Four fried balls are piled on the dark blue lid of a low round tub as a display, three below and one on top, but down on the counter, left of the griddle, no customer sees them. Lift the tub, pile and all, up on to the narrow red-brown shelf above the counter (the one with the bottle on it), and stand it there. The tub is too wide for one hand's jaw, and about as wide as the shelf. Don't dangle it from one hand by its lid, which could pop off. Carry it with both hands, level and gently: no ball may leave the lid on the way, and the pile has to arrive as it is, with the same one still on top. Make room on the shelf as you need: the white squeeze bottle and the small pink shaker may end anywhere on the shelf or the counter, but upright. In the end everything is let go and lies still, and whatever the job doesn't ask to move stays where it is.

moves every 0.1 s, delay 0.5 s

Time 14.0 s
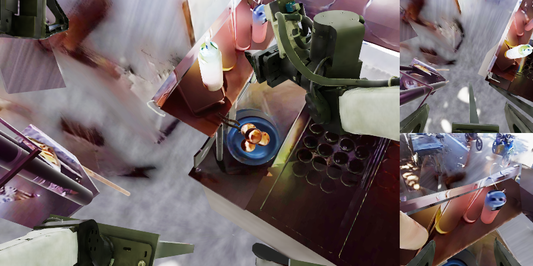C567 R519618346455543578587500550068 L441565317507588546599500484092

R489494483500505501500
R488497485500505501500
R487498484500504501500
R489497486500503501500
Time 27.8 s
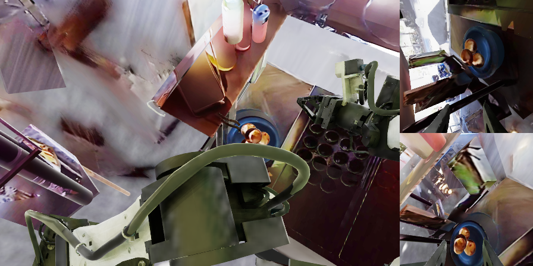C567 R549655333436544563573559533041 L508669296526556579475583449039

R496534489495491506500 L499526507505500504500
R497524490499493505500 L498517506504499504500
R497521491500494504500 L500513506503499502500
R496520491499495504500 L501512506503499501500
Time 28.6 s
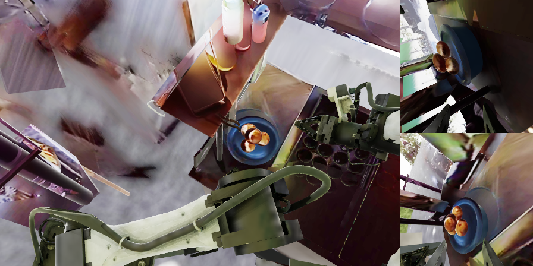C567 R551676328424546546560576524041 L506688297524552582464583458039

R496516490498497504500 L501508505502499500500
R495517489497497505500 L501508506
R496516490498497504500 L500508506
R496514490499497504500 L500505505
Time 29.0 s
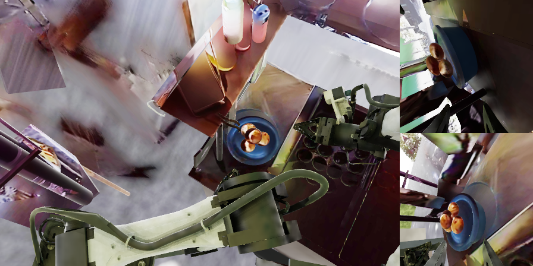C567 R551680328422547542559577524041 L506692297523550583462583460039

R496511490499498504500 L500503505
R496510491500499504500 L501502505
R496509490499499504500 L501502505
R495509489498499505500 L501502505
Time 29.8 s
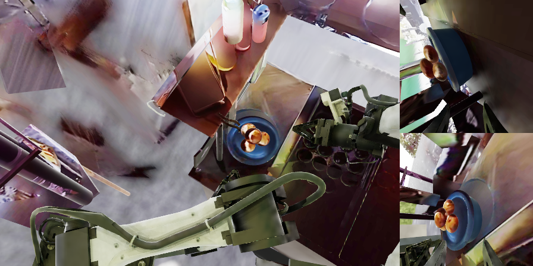C567 R551684328421547538558578524041 L506695298524550584460583462039

hold
hold
hold
hold
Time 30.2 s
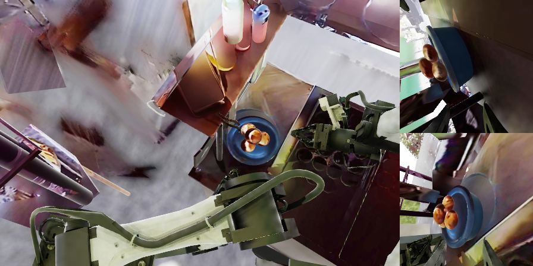C567 R550686325419545537555580524041 L506695299523549584462584462039

hold
R498502501 L501500502
R497504502 L502500504
R491508504 L503501510
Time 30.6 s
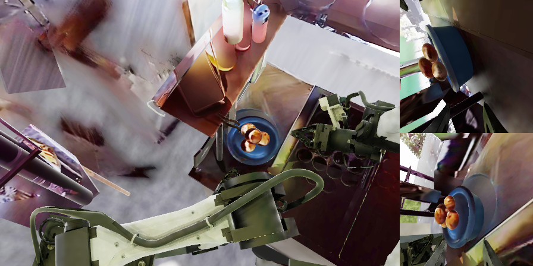C567 R549686326418544537554580525041 L506695299523549584462584462039

R486511508 L504501514
R481514510 L505503518
R476515509497500501500 L505505517499503502500
R480512506496500501500 L505506511498504503500
R483510504494501501495 L505506508498505503500
R486509506496501500495 L506506507498505502500
R486508507497501499500 L506505507498504501500
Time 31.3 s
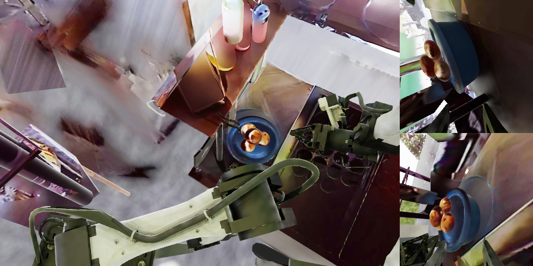C567 R549689327419544539555579526041 L506694303521547586464585462039

R487508505496500499495 L506505506497504501495
R488508504496500499495 L506505505497504501495
R489507504497501499500 L507504504498504500500
R489507504 L507504504498504500500
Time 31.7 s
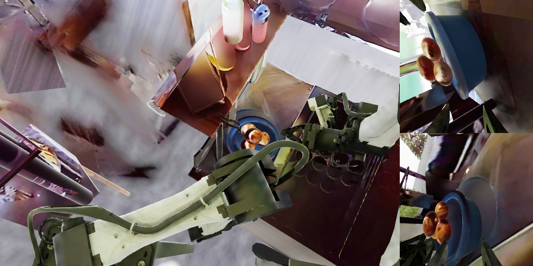C567 R544692330418543539554580526038 L507695308520547586463585463039

R488507503497500499500 L506504504498503500500
R490506502497500499500 L506504503498503500500
R491505503 L505504501498503500500
R494503503498500498495 L505504499498504500495
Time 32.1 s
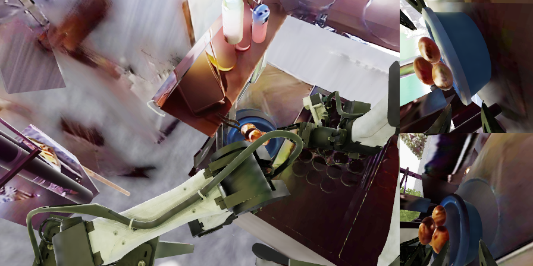C567 R541694331418543538554580526032 L507695311520547586463585462034

R494503502498500498495 L504504498497503500495
R495503501498500498493 L504504498498503500492
R495503500498500498495 L504503498498503500494
R495502500 L504503498498503500500
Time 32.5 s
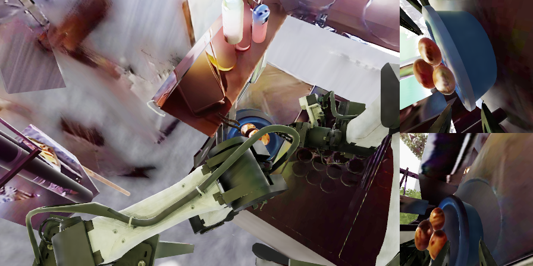C567 R539695332418542538553581525032 L508695313520547586463585463034

R498501500 L503503498498502500500
R499500500 L502503498
R500500500 L502502499
R500499500500500500495 L501501499499501500495
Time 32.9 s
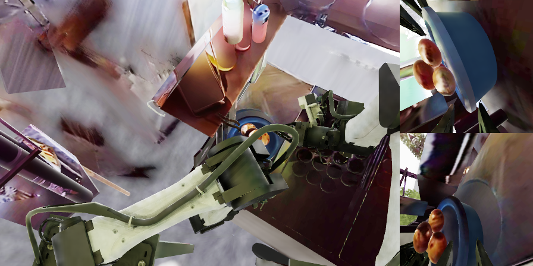C567 R539695332418543538554581524024 L508695313521547586462585463026

R500499499500500500495 L500500500500500500495
L500499500500500500495
hold
hold
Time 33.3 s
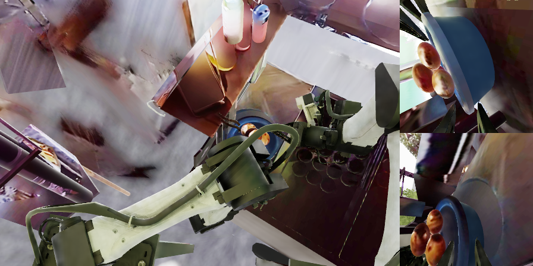C567 R538696332419545538555580523023 L509696313522548585461584462024

L500498501
L500498501
hold
R500501500500500499495 L500498501501500499495
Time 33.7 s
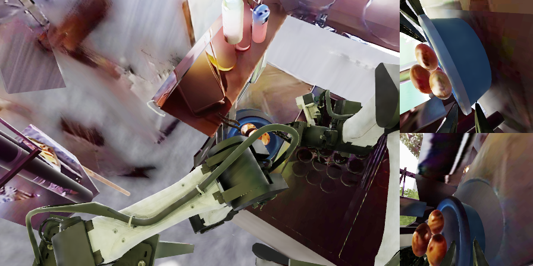C567 R537696332418544537554581524018 L509697313522549584461583461018

R500501500500500499495 L500498501501500499495
R501501500500500499493 L500499501500500499495
R500500500500500500506 L501499501500499499506
hold
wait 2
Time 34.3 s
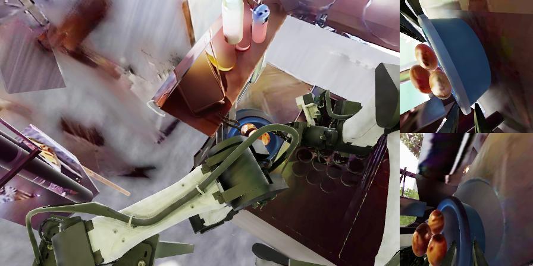C567 R537696332418544538554581524018 L509697313523549584461583462017

hold
hold
hold
hold
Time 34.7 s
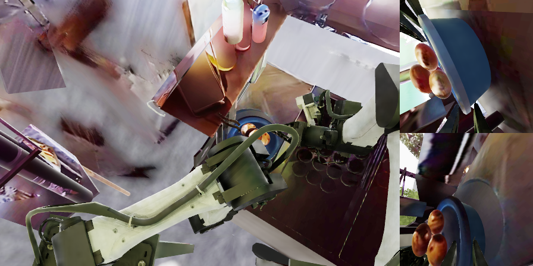C567 R538696332418544538554581524017 L509697313523549584461584462016

hold
hold
hold
hold
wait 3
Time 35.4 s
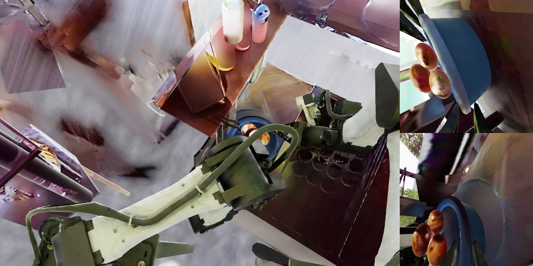C567 R538696332418544538554581524017 L509697313523549584461584461016

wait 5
R501499500 L500497500
R501497500 L500496500
R502495500 L500493500
R502492500 L500490499
R502490501 L500489498
R502489502 L500489498501501499506
R502489503 L502490499
R502489504 L502490499
R502490505503499501500 L502490499
R502489505503499501500 L502490499
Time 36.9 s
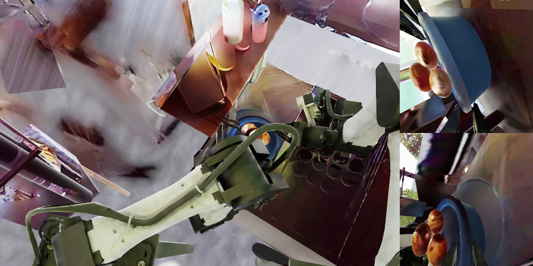C567 R538695332419545538555580523017 L508696313522550584461583461014

R502489505503499501500 L502491499
R502490505504499501500 L502491499
R500491505504499502500 L502492500
R500492505504499502500 L502494501501500500506
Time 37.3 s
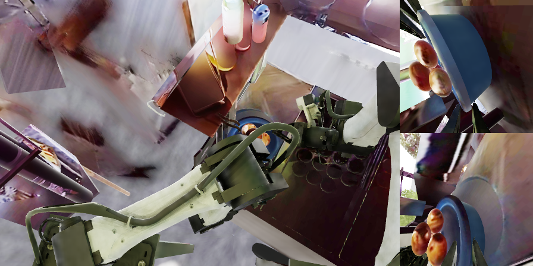C567 R538695331420546537556580521016 L508696312521550584460583461013

R500494504503499501500 L502496501
R500495504503499501500 L502497501
R500496503 L502498501
R500497502
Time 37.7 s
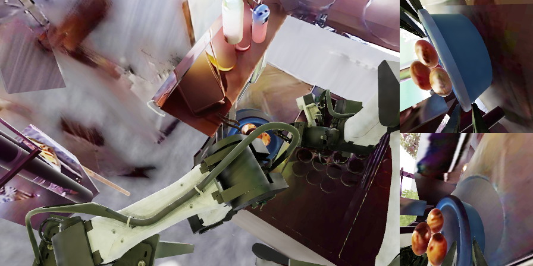C567 R538695331420547537556580520016 L508695312522550584461583461013

R500498502
R499499502
R499499502
hold
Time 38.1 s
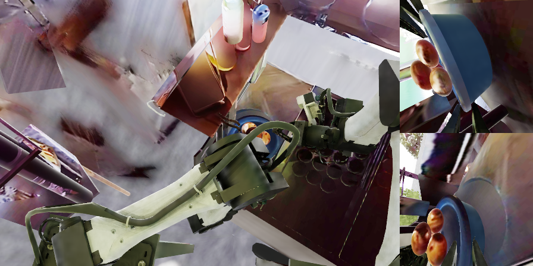C567 R538694332419546537555580522016 L508694313522549584461584461013

hold
hold
R501499501
hold
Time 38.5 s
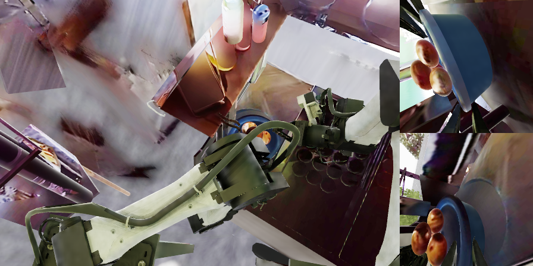C567 R538693332419545537555580523016 L508693313522549585461584462013

R502498501 L502500499
R503497502 L503498499
R505494501 L505496500
R507492501 L507493499
R510488500 L509490499
R512486499500501500500 L511488498500501499500
R514482498 L513484497500502499500
R516480496500502500500 L514483495
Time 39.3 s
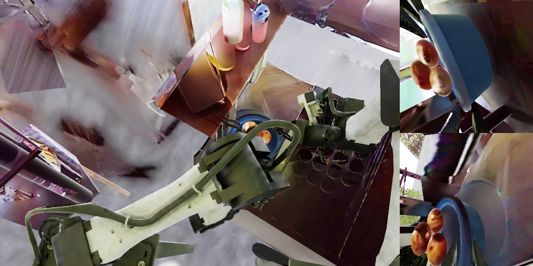C567 R538693332419545537555581523016 L509693313521549585461584461013

R517477493 L515480494500503500500
R517476492500502499500 L515478493500503500500
R515473493500502499500 L513475494500503500500
R513470494 L511473495499503500500
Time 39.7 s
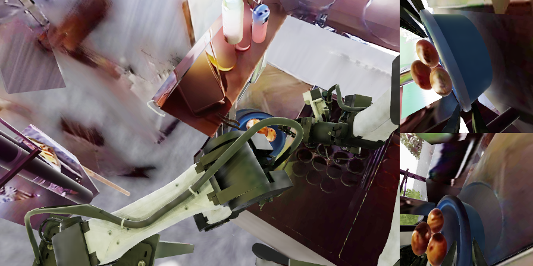C567 R542689333419544538555581523016 L512689313522549584461584462013

R509469495500502499500 L508472496
R507468495 L506471496
R505469495 L504472496
R504470495 L503472496499503501500
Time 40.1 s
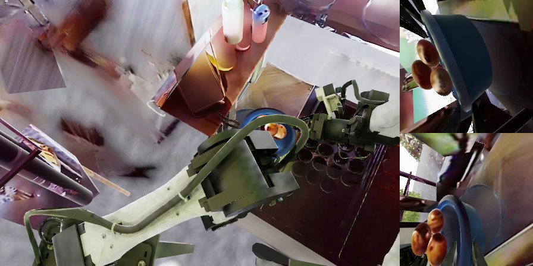C567 R547682332419544539555581522016 L517682313524548584461584463012

R502470495 L502472496
R502470495 L502472496
R502470495 L502473495
R502470494 L502473495
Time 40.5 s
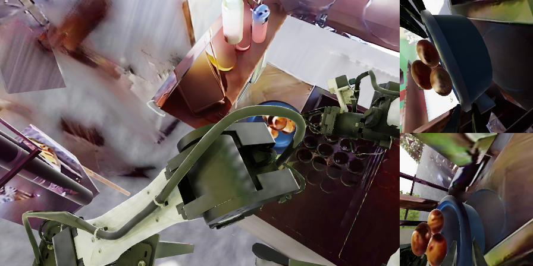C567 R551669331420544541555580522016 L520670313525548584461584463012

R501471494 L502473494
R501471493 L502473494
R500471493 L501473493
R500471492 L501474492
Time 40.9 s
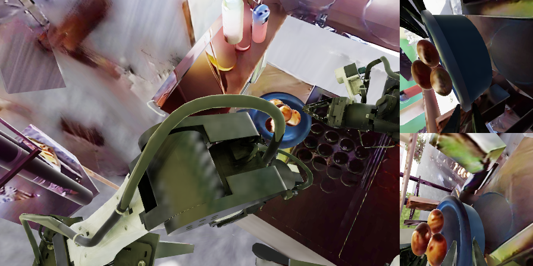C567 R551658332420544541555580522016 L521658313525548584461584463012

R500471491 L501474491
R500471491 L502474491
R500471491 L501474491
R499471492 L501474492
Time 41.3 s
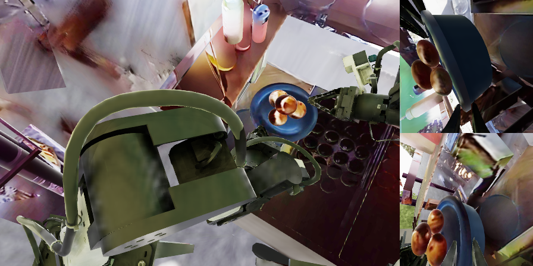C567 R551648331420544541555580522016 L521649313525548584461584463012

R497471495 L499474494
R495471498 L498474497
R490477506 L492480505500500501500
R486482514498501499500 L487485512
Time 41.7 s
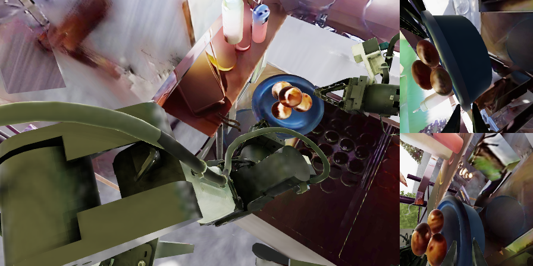C567 R551637330420544541555580522016 L521637311525549584460584463012

R481490521497501499500 L483494518
R478496524496500499500 L480499521499500502500
R477502525495500498500 L479505522
R476507525494500499500 L478508522499500503500
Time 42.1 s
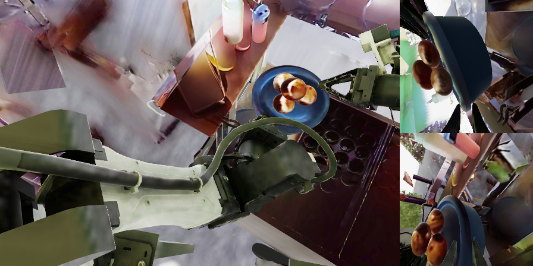C567 R550627328419543541555581523016 L520627310526548583461584463012

R474513523493500500500 L476512520498500504500
R473517522492501500500 L475514518497501505500
R472517520492501500500 L474515517497501504500
R472516520493501500500 L474514517498501504500
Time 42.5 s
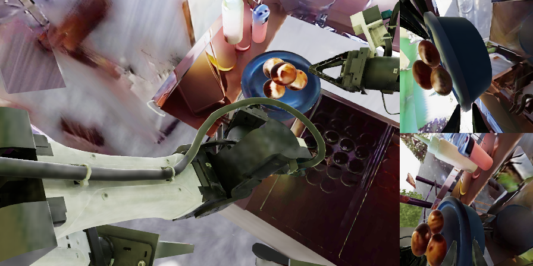C567 R543621336419542541555579527016 L513622316525547585464586463012

R472517518493500500500 L474515514498501504500
R473518515492501500500 L475515512498501504500
R481517510492501500500 L483514507498502504500
R484518508493502500500 L485515505498502504500
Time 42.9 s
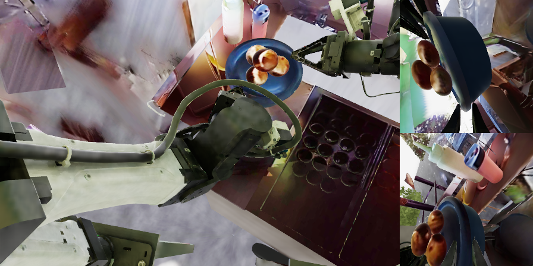C567 R536621342419542540555579529016 L506622322523547585465586462012

R485519507494502500500 L485515504498502504500
R486519506493502500500 L486516502497502504500
R488522505493502500500 L488518501497502504500
R490521505494502500500 L490517500497502503500
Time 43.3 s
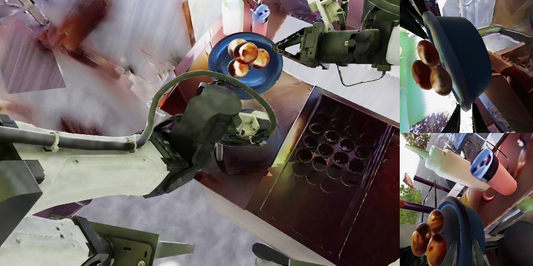C567 R528622348418543538555578529016 L498623327522547586466586462012

R491520505494502500500 L491518500497502503500
R495520503494502499500 L494517499497502503500
R496521503494502499500 L495519499497502503500
R497522504495502498500 L495521499497502503500
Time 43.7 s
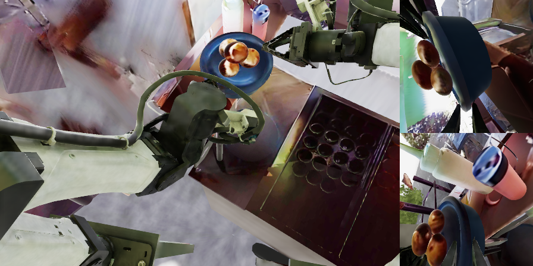C567 R523624349418543537554579529016 L494625329521547586465586462012

R497523504495502498500 L496522499496502504500
R498523503495502498500 L496522499496501504500
R498521503495502498500 L496521499496501504500
R498520503496502498500 L497520499496501504500
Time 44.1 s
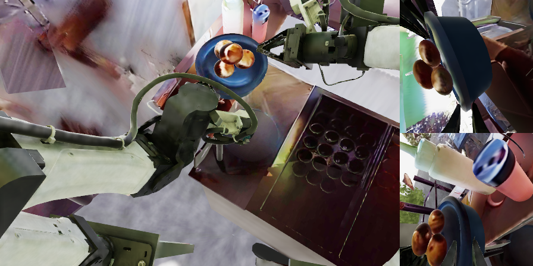C567 R521625350417542537553580529016 L492626329522546586465586462012

R498520503496502498500 L497519499496501504500
R498519503496502498500 L497518499497501504500
R499518502495503498500 L497518498497501504500
R499518502495503498500 L497517498496501504500
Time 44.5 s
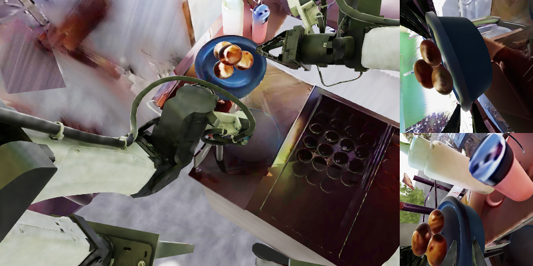C567 R521626350417542536553580528016 L492627329522546586466586463012

R499518502495503498500 L497517498496501504500
R499516501496502498500 L497515498497502503500
R500510502497502498500 L499511498498502502500
R501504502 L500506498
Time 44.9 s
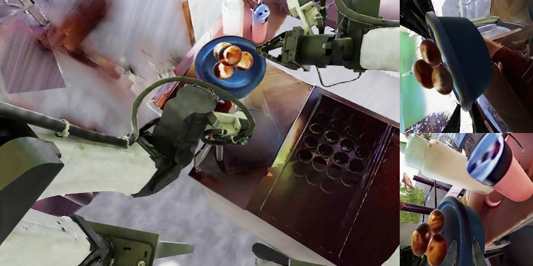C567 R521627350417542536553580528016 L492628329522546586466586463012

R501504502 L500505498
R501504502 L499504498
R501503501 L499504498
R501503501 L500504498
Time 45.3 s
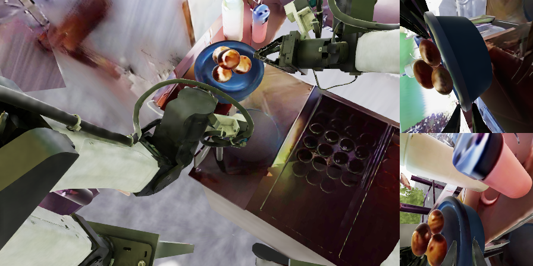C567 R520630350417543535553581526016 L491630329521548585464585461012

R501503501 L500504498
R501503500 L500504498
R502503500 L500503498
R502503500 L500503498
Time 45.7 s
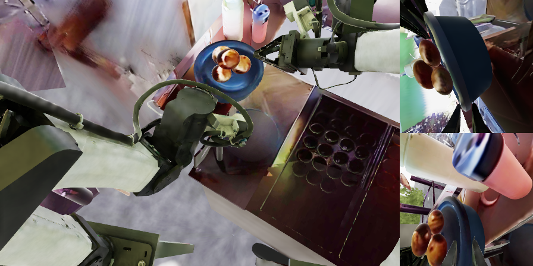C567 R520630350417543536553581526016 L491631330521548585464585461012

R502503500 L500502498
R502503500 L500502498
R502503500 L500502499
R502503500
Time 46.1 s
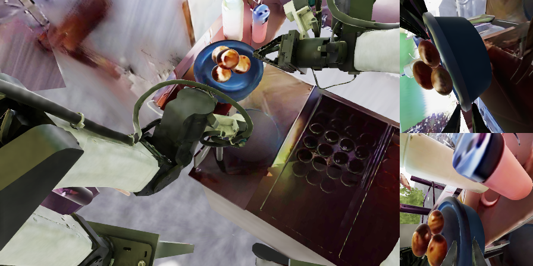C567 R520630351417543536553581526016 L491631329521548585464585461012

R502503500
R502501502501501499500 L500500500
R502499505503502498500
R503499507503502497514 L500499500500500500514
R505500509504503496506
R504498506504502497505 L499498501
R502496504504501499500 L499496502
R502497502503500499505 L498496501
R500496500 L498496501501498498500
R499496498 L498496501
